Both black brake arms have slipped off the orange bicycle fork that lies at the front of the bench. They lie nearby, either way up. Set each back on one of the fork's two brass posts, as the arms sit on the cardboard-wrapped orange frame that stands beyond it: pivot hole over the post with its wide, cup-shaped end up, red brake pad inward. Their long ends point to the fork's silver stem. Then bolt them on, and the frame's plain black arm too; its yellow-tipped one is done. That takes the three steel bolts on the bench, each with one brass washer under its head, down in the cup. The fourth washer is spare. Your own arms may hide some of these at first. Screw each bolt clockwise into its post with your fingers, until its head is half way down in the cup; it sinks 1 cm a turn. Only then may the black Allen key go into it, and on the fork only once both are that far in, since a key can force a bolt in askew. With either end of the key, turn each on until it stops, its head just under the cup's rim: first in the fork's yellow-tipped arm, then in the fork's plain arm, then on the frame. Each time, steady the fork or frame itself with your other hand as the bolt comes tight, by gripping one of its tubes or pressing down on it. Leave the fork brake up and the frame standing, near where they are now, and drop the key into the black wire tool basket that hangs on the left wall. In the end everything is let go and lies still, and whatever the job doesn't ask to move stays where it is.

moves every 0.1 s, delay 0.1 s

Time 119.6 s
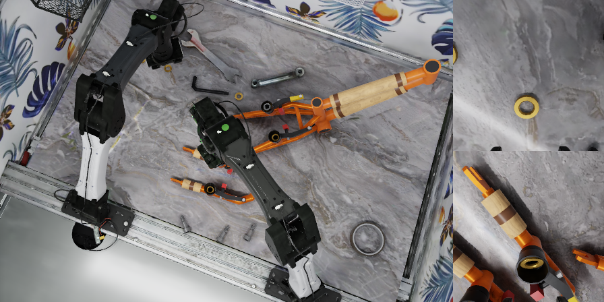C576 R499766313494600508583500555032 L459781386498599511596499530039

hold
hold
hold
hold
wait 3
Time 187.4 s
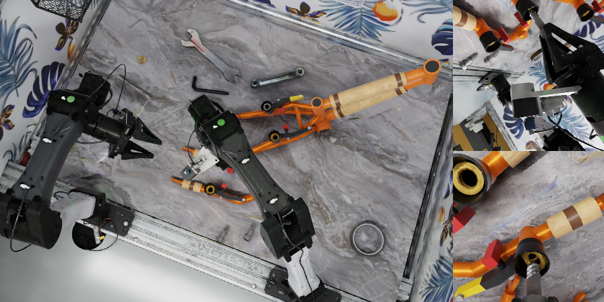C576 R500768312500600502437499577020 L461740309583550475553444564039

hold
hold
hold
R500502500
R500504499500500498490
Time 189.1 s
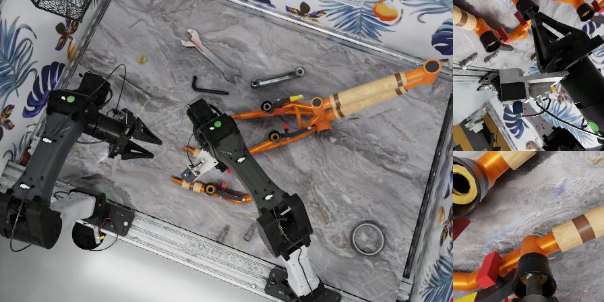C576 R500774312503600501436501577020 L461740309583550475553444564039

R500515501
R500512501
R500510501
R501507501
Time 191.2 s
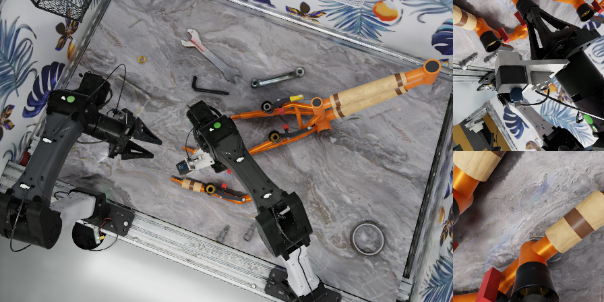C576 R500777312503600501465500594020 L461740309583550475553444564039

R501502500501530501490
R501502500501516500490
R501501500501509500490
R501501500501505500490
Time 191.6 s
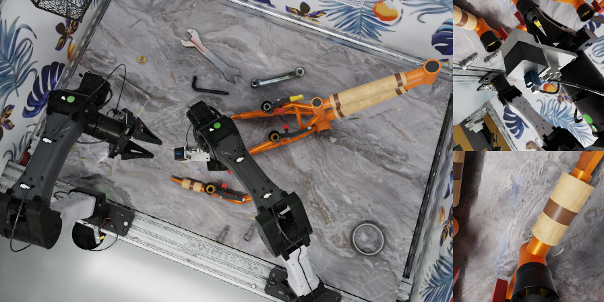C576 R500777312503600501495499600020 L461740309583550475553444564039

R500501500501503500514
R500501500501502500509
R501501500501501500507
hold
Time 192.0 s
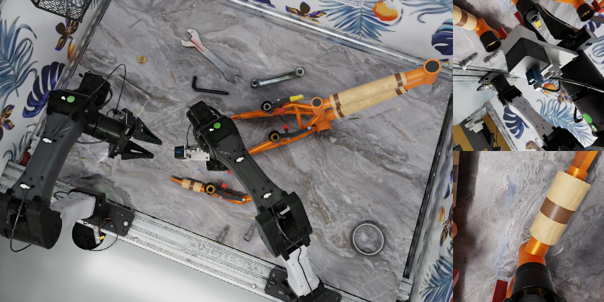C576 R500777312503600502498499600031 L461740309583550475553444564039

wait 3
R500494500
R500489500
R500480500501500502500
R500471501503499503500
R499463502505498506500
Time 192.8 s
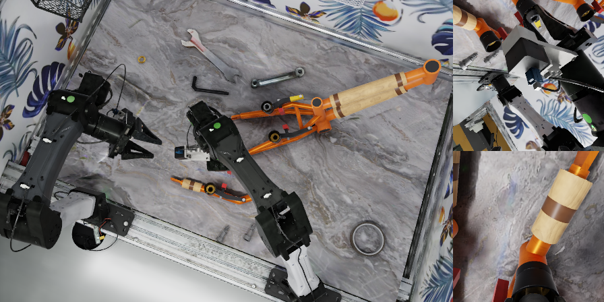C576 R500777312503600501498499600029 L461740309583550475553444564039

R500457503507497508500
R500461503506497508500
R498470502504498506500
R498480501502498505500
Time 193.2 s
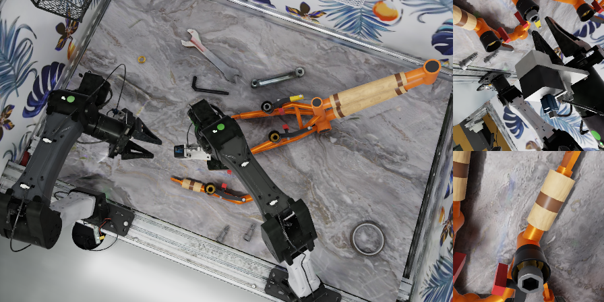C576 R500770312500600506496494600029 L461740309583550475553444564039

R498486501501499504500
R499487501501499504500
R499487501501499504500
R499487501501499504500
R499487501501499503500
R498487501501499503500
R498487501501499503500
R498487501501499504500
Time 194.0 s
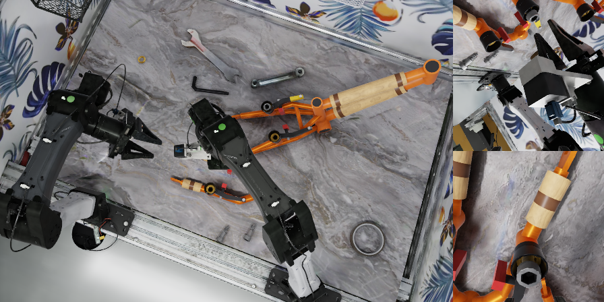C576 R500769312499600506496494600029 L461740309583550475553444564039

R498487501501499504500
R498487501501499504500
R498487501502499504500
R498487502502499504500
R498487501502499504500
R498487501502499504500
R498487501501499504500
R498487501502499504500
R498487501502499504500
R498487501502499504500
R498487501502499504500
R498487502502499504500
R498488501501499503500
R499491502502482501500
R499493502502465499500
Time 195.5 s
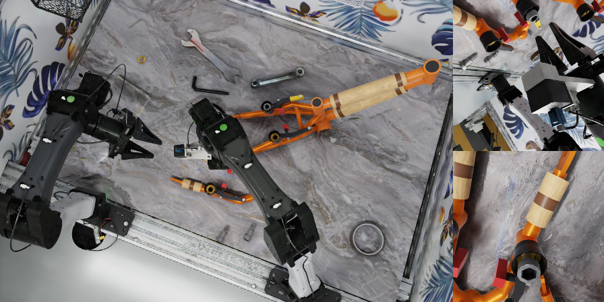C576 R500767312498600507495493600029 L461740309583550475553444564039

R499493501503452498500
R499493501503445498500
R499493502503441497500
R499493502504439497500
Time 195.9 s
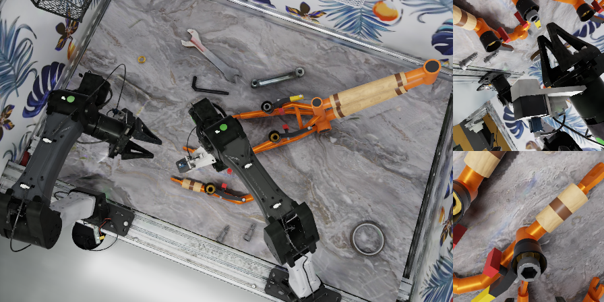C576 R500767312498600507459493591029 L461740309583550475553444564039

R499493502503455498500
R499493502502472500500
R499493502502486501500
R499493502501493501500
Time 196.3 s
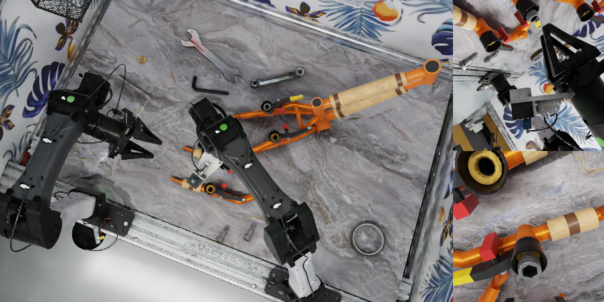C576 R500767312498600507422494563029 L461740309583550475553444564039

R499493502501496501500
R499493501
R499494501
R499494501
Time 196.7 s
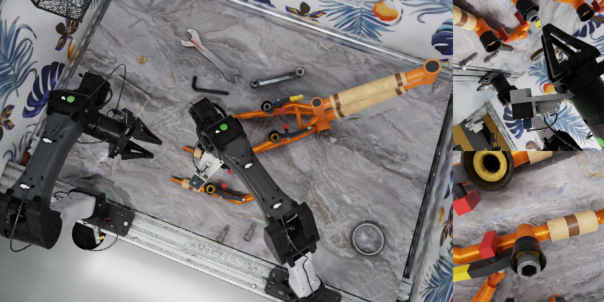C576 R500767313497600507419494558029 L461740309583550475553444564039

R499494501
R499494501
R500494501
R500494501
R500496500
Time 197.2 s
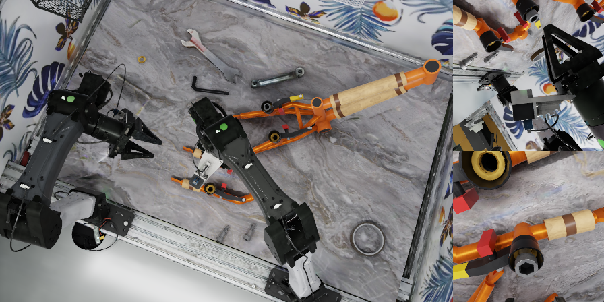C576 R499767313497600507418493557029 L461740309583550475553444564039

R501497499
R501498499
R501498499
R501498499
R501498499
R501497499
R501498499
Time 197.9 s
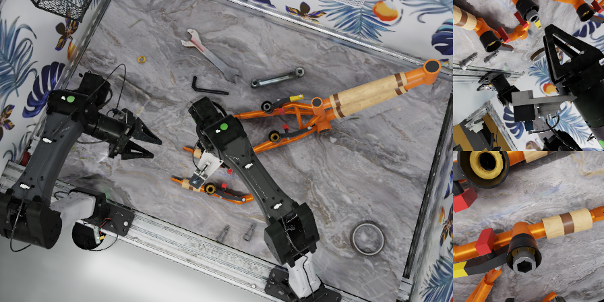C576 R499766313496600508418493557029 L461740309583550475553444564039

R501499499
hold
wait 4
R501503499499500500505
R501506499499500500505
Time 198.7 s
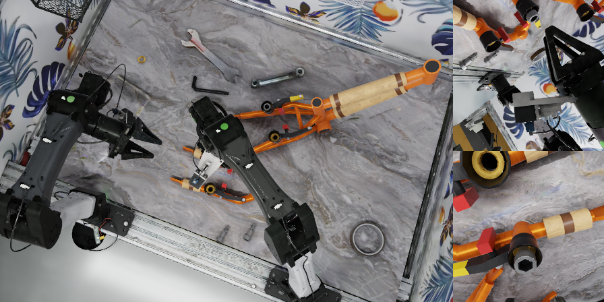C576 R499766313496600507418493557030 L461740309583550475553444564039

R501512499498500499500
R501517499497500498500
R501517499497500498500
R501520499497500498500
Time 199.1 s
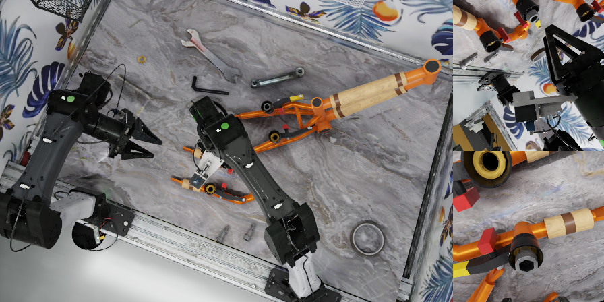C576 R499766313496600507418493557033 L461740309583550475553444564039

R501523499496500497500
R501524498495500497500
R501524499495500497500
R501526499495500497500
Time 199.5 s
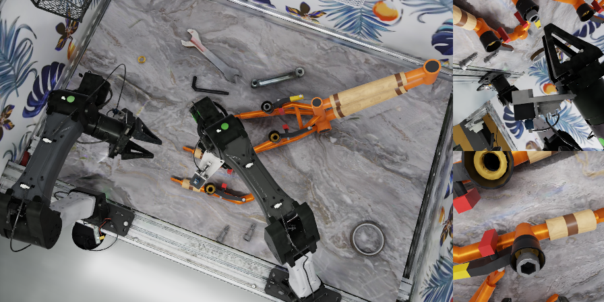C576 R500767313497600507418493558033 L461740309583550475553444564039

R501528499494500496500
R500528498494499496500
R500529498494499496500
R501525498495500497500
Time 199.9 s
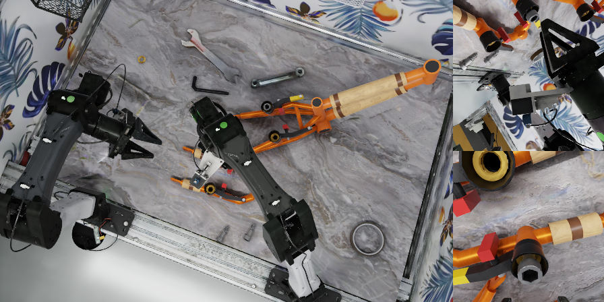C576 R500769313498600504418496558033 L461740309583550475553444564039

R500521498496500497500
R500520498496500497500
R501520498496500497500
R501520498496500497500
R501520498496500497500
R501520498496500497500
R501520498496500497500
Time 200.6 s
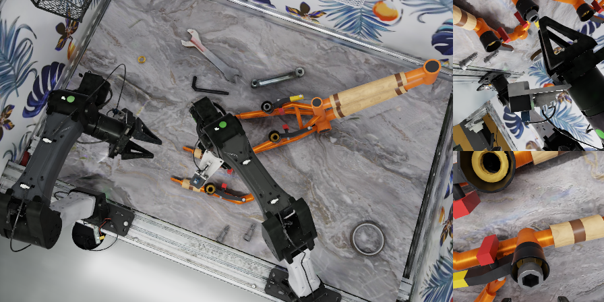C576 R500770313498600504418497557033 L461740309583550475553444564039

R500518498497500498500
R500511498
R500504500
hold
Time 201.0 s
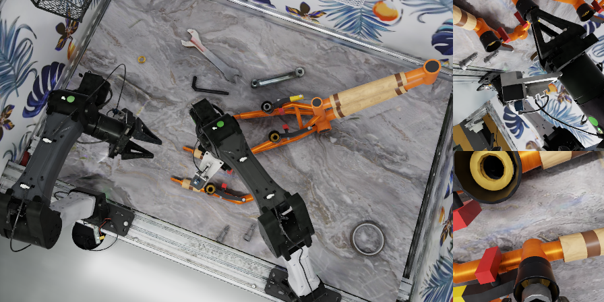C576 R500775312500600500418500557033 L461740309583550475553444564039

hold
R500499500500500500495
R500499499500500500495
R500500499500521500494
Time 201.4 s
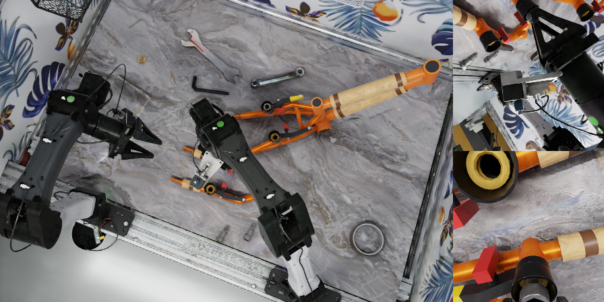C576 R500775312500600501418500557032 L461740309583550475553444564039

R500500499499542500494
R500500500499559500494
R500500500499568500494
R500501500499573500494
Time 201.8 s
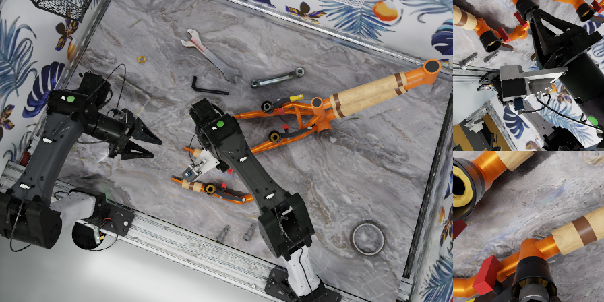C576 R500775312500600501443500582022 L461740309583550475553444564039

R501501499499575500494
R500501500499576500495
R500501500499577500495
R500501500499577500507
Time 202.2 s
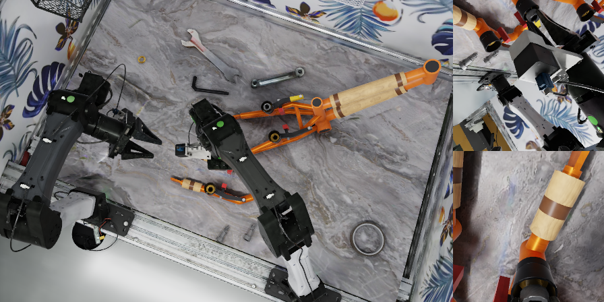C576 R500776312500600500510500600021 L461740309583550475553444564039

R500501500499577500500
R500501500499577500500
R500501500500577500500
R500501500499578500500
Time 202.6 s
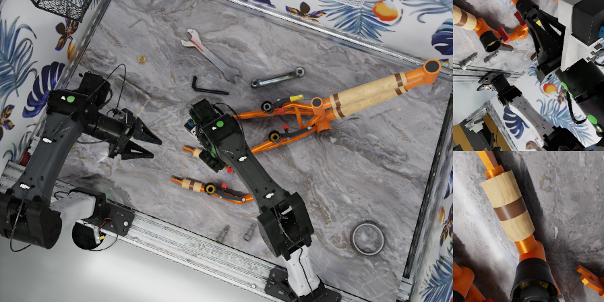C576 R500776312500600500573500568021 L461740309583550475553444564039

R500502500500578500500
R501502500500578500500
R501502500500577500500
R501501501500577500500
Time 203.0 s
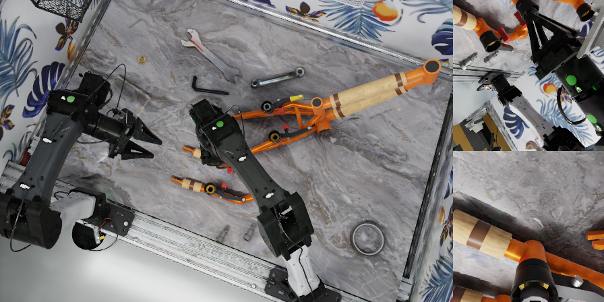C576 R500776312500600500599500511021 L461740309583550475553444564039

R501501500500577500500
R501502500500577500500
R501502500500577500500
R501502500500578500500
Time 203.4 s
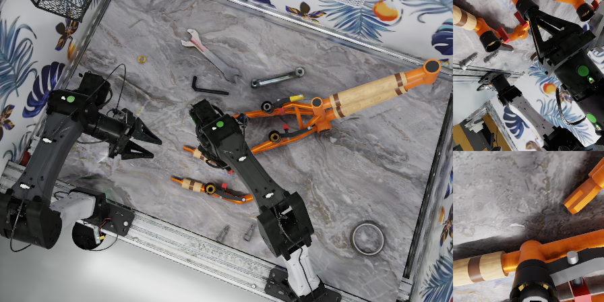C576 R500777312499600500576501435021 L461740309583550475553444564039

R501502500500578500500
R501501500500557500500
R501501500500536500500
R501501500500519499500
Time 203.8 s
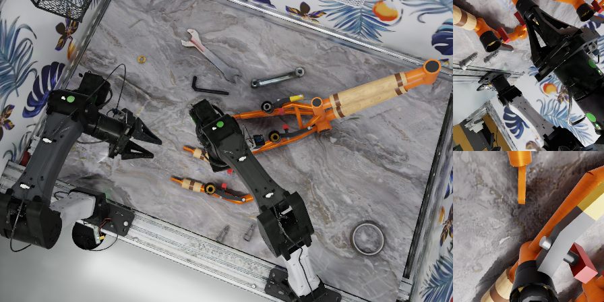C576 R499777312499600500526500403021 L461740309583550475553444564039

R501501500500510499500
R501501500500506499500
R501501500500504499514
R501501500500502499508
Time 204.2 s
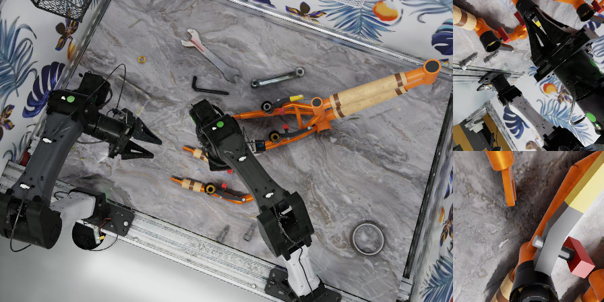C576 R499777312499600500512500401021 L461740309583550475553444564039

hold
R502501501
R502501501
R502501501
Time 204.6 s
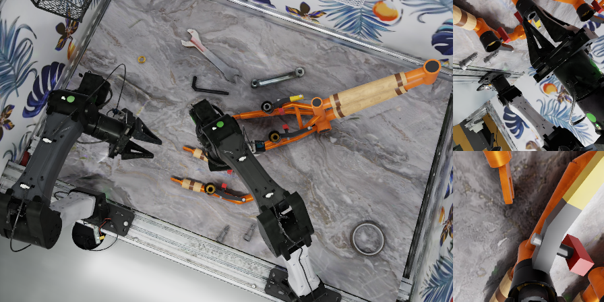C576 R499777312498600500511500401029 L461740309583550475553444564039

R502501501
R502497501
R502492501
R501484501503500500500
R501477502505499501500
R500471503507497502500
R500464504510495504500
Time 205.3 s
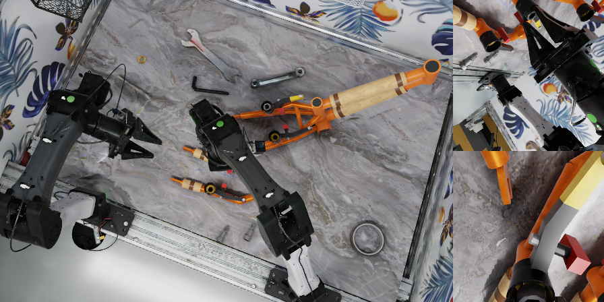C576 R499776311499600499511499401029 L461740309583550475553444564039

R500464504510495504500
R501468505509496503500
R501478504507498502500
R501484503505498501500
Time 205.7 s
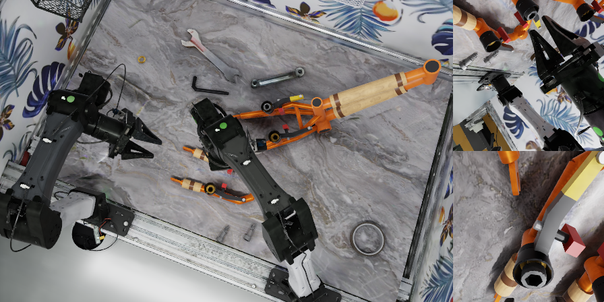C576 R499771312496600503513504401029 L461740309583550475553444564039

R501485503505499501500
R501485503505499501500
R501485503505499501500
R501485503505499501500
R501485503505499501500
R501486503505499501500
R501489503504499500500
R501494503
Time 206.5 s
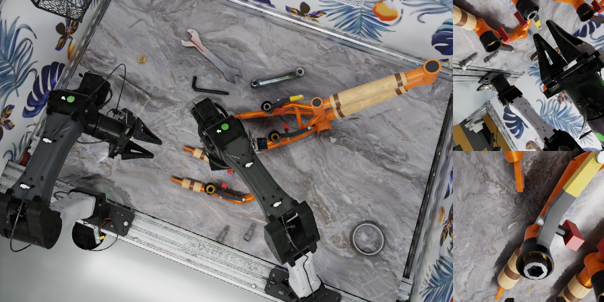C576 R499768312495600506514507401029 L461740309583550475553444564039

R501499502
R501500502
R500500502
R500500502
R500500502
R500499502
R501500502
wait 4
R500499502502478498500
R499499501503456497500
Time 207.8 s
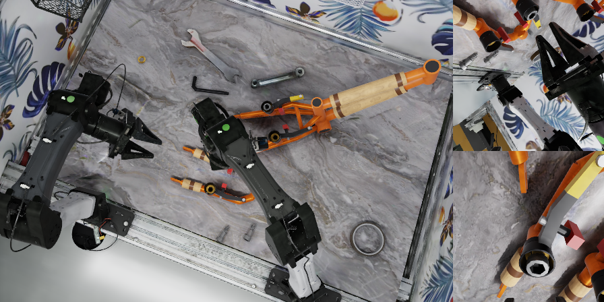C576 R500768312495600507516508402029 L461740309583550475553444564039

R499500501503439496500
R499500501504430495500
R499500501504426494500
R499499501504423494500
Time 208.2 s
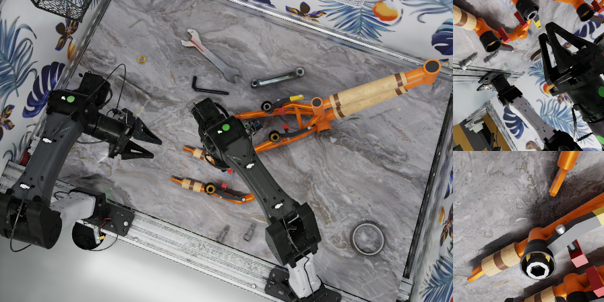C576 R500768312495600507565509424029 L461740309583550475553444564039

R499500501504422494500
R499500501504421494500
R499499501504421494500
R499499501504421494500
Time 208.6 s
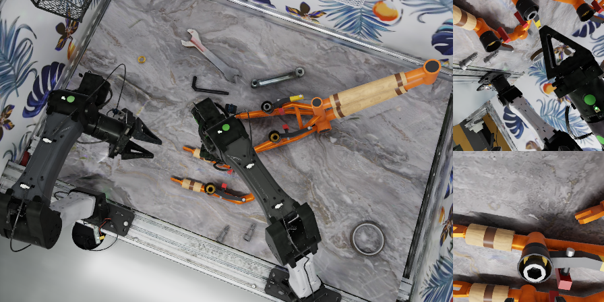C576 R500768312495600507599505489029 L461740309583550475553444564039

R499499501504421494500
R498499501504421495500
R498499501503421495500
R497500501503421495500
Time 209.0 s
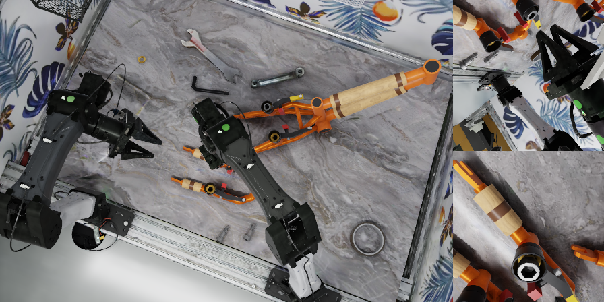C576 R501768312497600507580499560029 L461740309583550475553444564039

R497499501503421495500
R497500501503421495500
R496500501503421495500
R496500500503421496500
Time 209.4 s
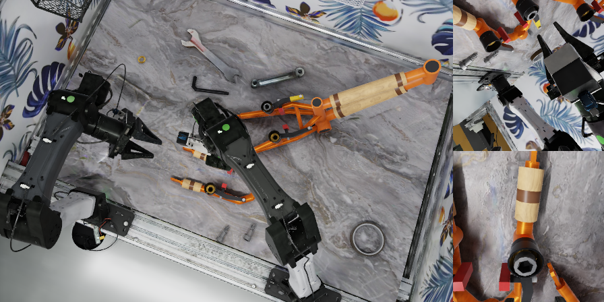C576 R501767313498600508516493598029 L461740309583550475553444564039

R496500500503421496500
R495500500503420496500
R495500500501442498500
R496500499500464499500
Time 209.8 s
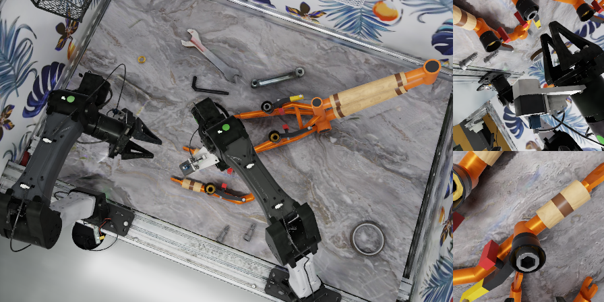C576 R501767313498600508445492583029 L461740309583550475553444564039

R496500499500482501500
R496500499499491502500
R496500499499495502500
R496500499499498502500
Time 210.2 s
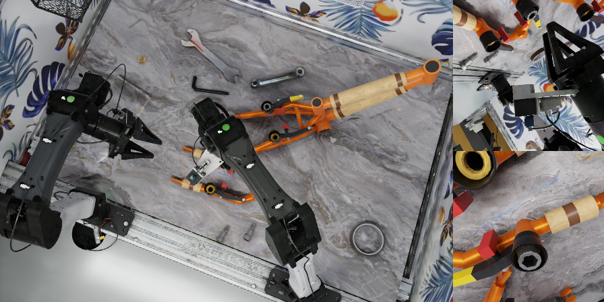C576 R501767313498600509428493569029 L461740309583550475553444564039

R496500498
R496500499
R496500499
R496500499
R496500499
R496500499
R496500499
R496503498498499502504
R496506498
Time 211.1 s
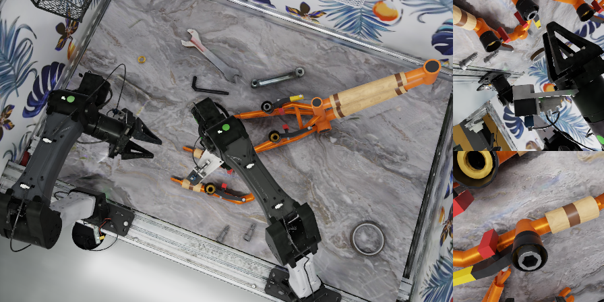C576 R501767313498600508427493568030 L461740309583550475553444564039

R496512498497499500500
R496517498496499499500
R497517497495499499500
R498520496494499498500
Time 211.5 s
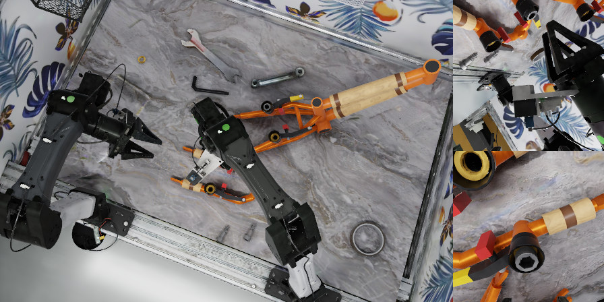C576 R500768314497600508427492568032 L461740309583550475553444564039

R498520496494499498500
R498520496494499498500
R498519496495500498500
R498519496495500498500
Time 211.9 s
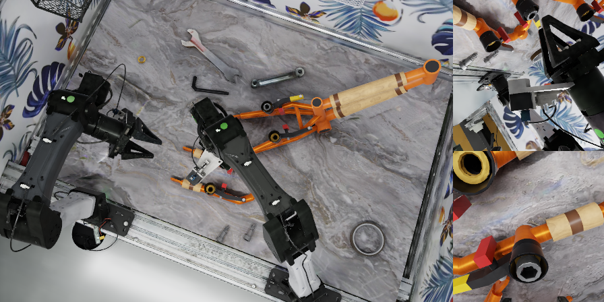C576 R500770313498600506427494568032 L461740309583550475553444564039

R498518496495500498500
R498519496494500498500
R499520495494500498500
R498517496495500498500
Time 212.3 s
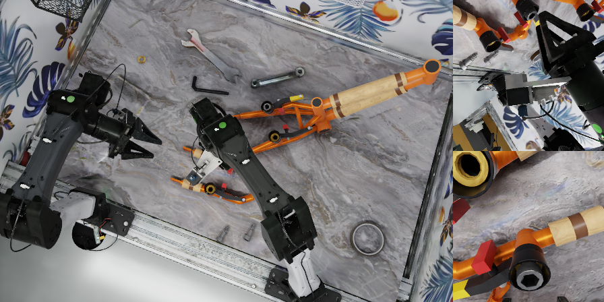C576 R500773313499600504426497568032 L461740309583550475553444564039

R498514496496500499500
R498512496496500499500
R498512496496500499500
R499512496496500499500
R498512496496500499500
R499512496496500499500
R499512496496500499500
R499512496496500499500
R498512496496500499500
R499512495496500499500
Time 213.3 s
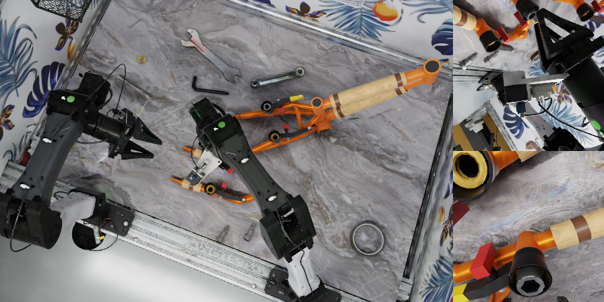C576 R500774313500600504426497568032 L461740309583550475553444564039

R499510496497500499500
R499508496
R499508496
R499508496
R499508496497500499500
R499508495497500499500
R499508496497500499500
R499508495497500499500
R499508496497500499500
R499508495497500499500
R499508495497500499500
R499508495497500499500
R499509495497500499500
R499510495496500499500
R499510495496500499500
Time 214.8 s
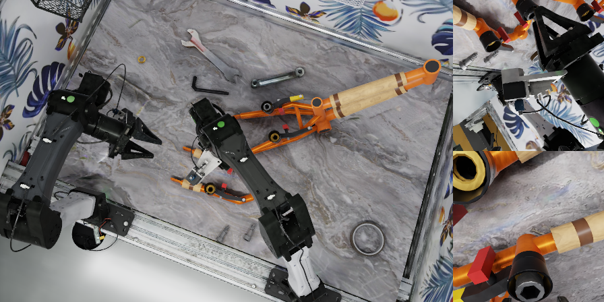C576 R500775313500600503426498568032 L461740309583550475553444564039

R500509495497500499500
R500507496
R500506496
R500506496
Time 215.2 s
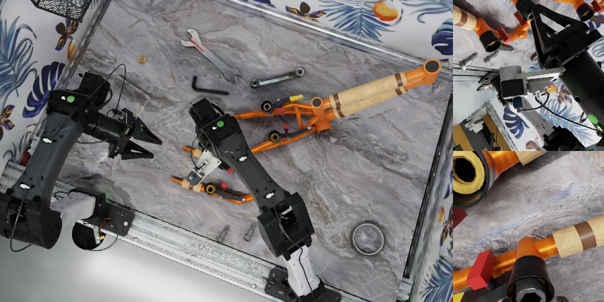C576 R500776313500600502426499568032 L461740309583550475553444564039

R500506496
R500506496
R500506496
R500506496
R500505496
R500504497
R499503498
R499503498
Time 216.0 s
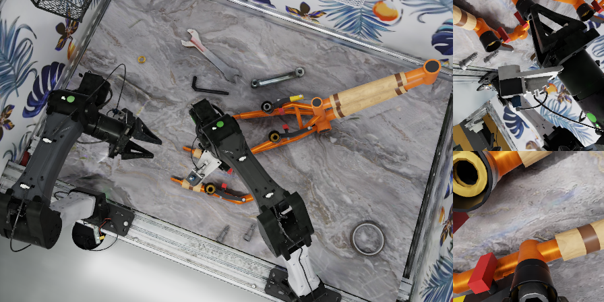C576 R500777313501600501426500568032 L461740309583550475553444564039

R499503498
R500502498
R500502498
R500502498
R500502498
R500502498
R500502498
R500502498
R500502499
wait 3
R500500500500500500495
R500499500500500500495
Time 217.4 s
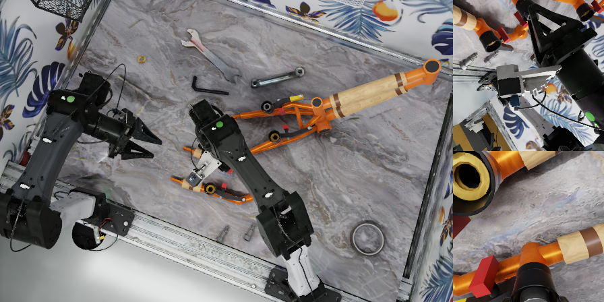C576 R500777312501600500426501567032 L461740309583550475553444564039

R500498500499521500494
R500498500499541500494
R500498500499558500494
R501498500500567499494
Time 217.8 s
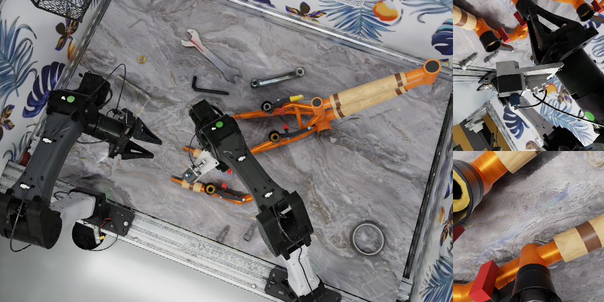C576 R500777312500600500442501581023 L461740309583550475553444564039

R501498500500572499494
R501498500499574499494
R501497500499575499495
R501497500499575499495
